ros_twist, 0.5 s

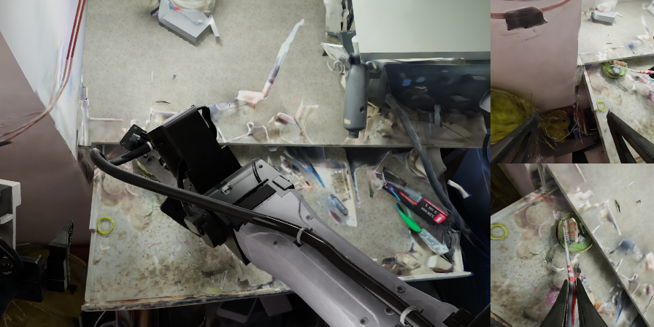R 356 10 62, 39 18 -90, 78 -58 22, 10. L 296 211 93, 80 -15 -58, -18 -98 0, 91. Camera 147 3 718, 34 -10 -93, -3 -100 9

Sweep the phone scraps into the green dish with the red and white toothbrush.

right_twist: {linear: {x: -0.001, y: -0.002, z: 0.001}, angular: {x: 0.00, y: 0.00, z: 0.00}}
right_gripper: {position: 0.000}
left_twist: {linear: {x: 0.000, y: 0.000, z: 0.000}, angular: {x: 0.00, y: 0.00, z: 0.00}}
left_gripper: {position: 0.092}
